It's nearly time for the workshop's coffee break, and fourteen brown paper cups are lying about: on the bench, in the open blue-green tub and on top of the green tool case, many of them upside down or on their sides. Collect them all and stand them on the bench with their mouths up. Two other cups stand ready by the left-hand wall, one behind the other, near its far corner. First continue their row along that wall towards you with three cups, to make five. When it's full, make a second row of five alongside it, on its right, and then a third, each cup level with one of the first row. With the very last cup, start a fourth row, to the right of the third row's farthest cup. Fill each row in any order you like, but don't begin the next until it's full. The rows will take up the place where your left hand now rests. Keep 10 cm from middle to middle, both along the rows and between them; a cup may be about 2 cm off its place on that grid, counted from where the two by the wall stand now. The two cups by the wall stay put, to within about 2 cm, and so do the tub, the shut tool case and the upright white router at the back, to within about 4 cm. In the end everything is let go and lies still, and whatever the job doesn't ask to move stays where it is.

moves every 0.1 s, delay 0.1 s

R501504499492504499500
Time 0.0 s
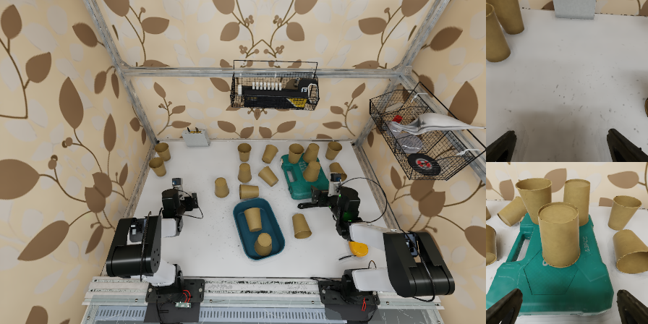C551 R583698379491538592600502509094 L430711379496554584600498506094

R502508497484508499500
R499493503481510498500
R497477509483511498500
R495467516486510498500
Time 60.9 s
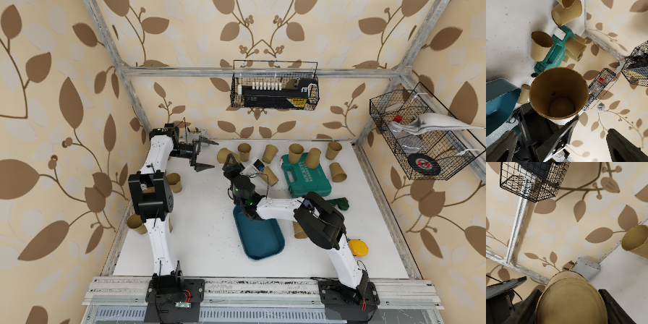C551 R488670397485495599547588512056 L470667398593535511522423560093

L499504501
L500504501
L500504501
L500504501
L499504501
L500504501
L500503501
L500502500
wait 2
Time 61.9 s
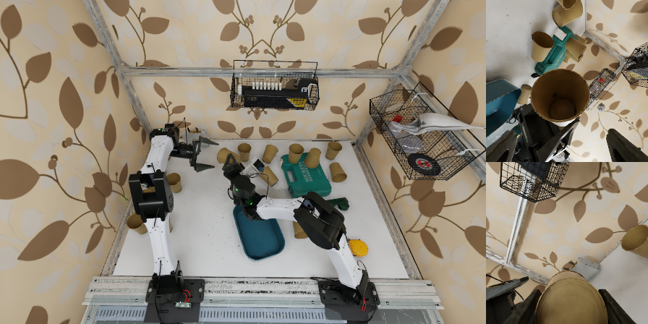C551 R488670397485495599547588512056 L470668398593535511522423560093

hold
L508505507502498502500
L517509514505496503500
L529513512504497504500
L536506507505497504500
L533495504506498503500
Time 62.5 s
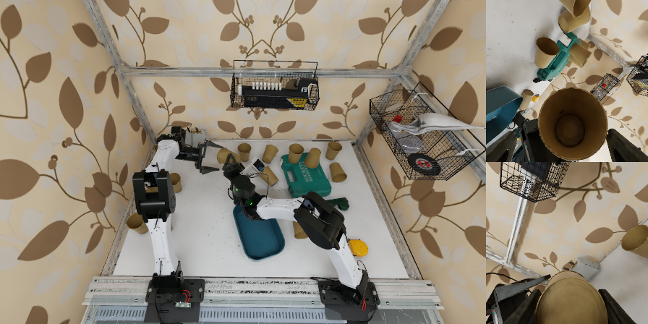C551 R488670397485495599547588511056 L475675400593536511522425562093

L527494501505498502500
L516493502504498502483
L509495500503498501483
L504492499503498501471
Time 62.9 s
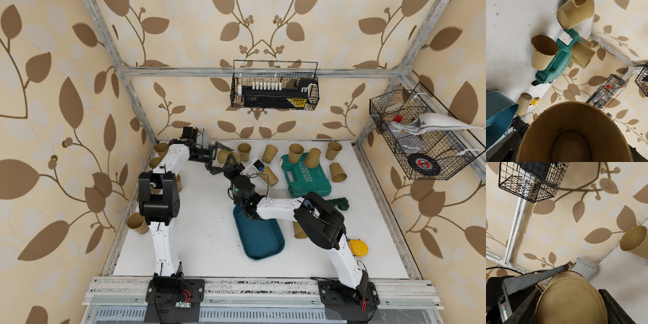C551 R488671397485495599547587511056 L484677400592537511524424561082

R499498500 L502494496501498502480
R500497500 L502494494500499502489
R499497500 L502495493499499502491
R500497500 L502495494499499502491
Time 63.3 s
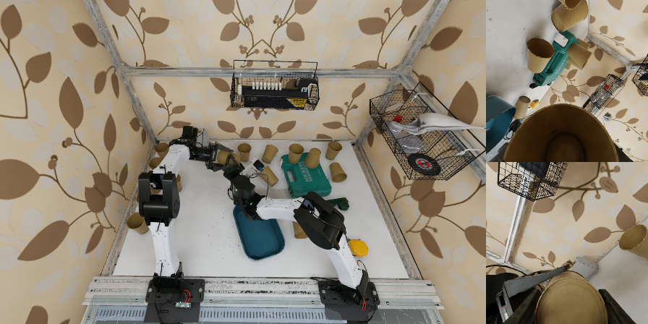C551 R488671397485496599548587511056 L485676401592537512523422559068

R499497500 L502495494499499502491
R500498500501501501517 L502495494
R500499500500501500517 L503497494
R500501500500501499513 L503498495
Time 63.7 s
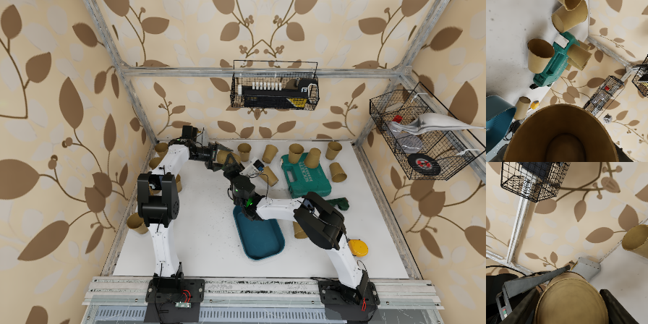C551 R487670397485494599546588512066 L485675400591538513524423559068

R500503501 L499498500
R500503501 L496497503
R500503501 L496496503
R502498495500501499521 L498496502
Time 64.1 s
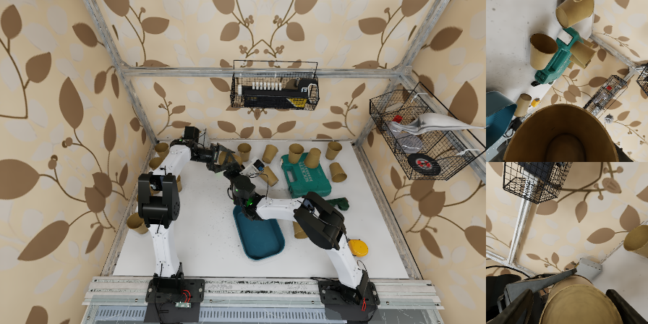C551 R487669397485494599546588513072 L486676399591539511525425561068

R505493490501502501521 L498497502
R505498480500500497511 L481502517510497506490
R504505470498499494500 L463509531518494512490
R504517468494494483500 L449512542526492520490
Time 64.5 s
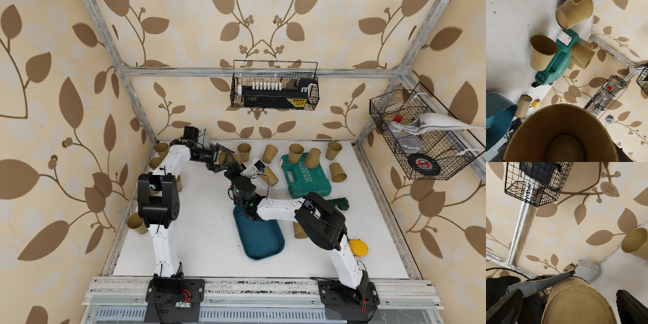C551 R489669395486494599547588512093 L484676400590540514525423559068

R505526473489491474500 L445518546529492525490
R513533483486488464500 L447524546530494530490
R517536488483485458500 L448528546531494534490
R523541493482481453500 L446530548531494539490
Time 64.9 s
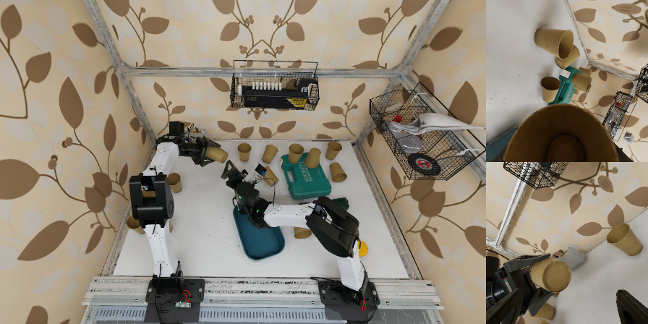C551 R491672387479506598563577509093 L468677411578552534538416539068

R528546495480479449500 L442531549531494542490
R531550496480475448500 L439530549530493545490
R531552495479472447500 L437530549529493547490
R533550497479470449500 L437529547526492548490
